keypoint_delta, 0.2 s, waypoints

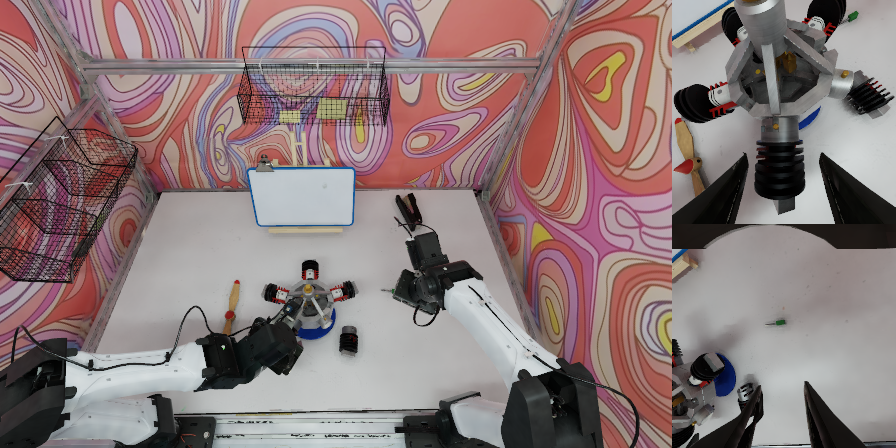R 175 754 395, -10 93 36, 91 23 -34, 41. L -120 795 314, 27 75 61, 83 14 -54, 70. Camera 881, 0 77 64, 100 0 0

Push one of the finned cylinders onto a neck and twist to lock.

R500500500496499502504501499 L500500500493499504506501496
